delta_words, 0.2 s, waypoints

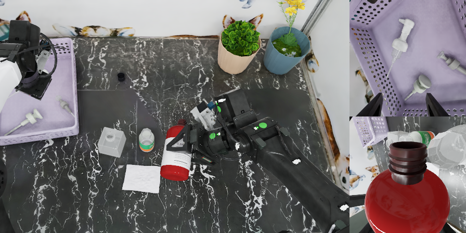R 61 690 257, -77 64 -1, 64 77 -8, 65. L -359 723 457, -33 89 31, 88 40 -24, 58. Camera 858, 6 89 46, 100 -7 0

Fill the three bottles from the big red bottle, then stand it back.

R right 1 down 4 near 8 tipnear 3 ccw 1 close 40 L right 0 tipaway 0 close 1
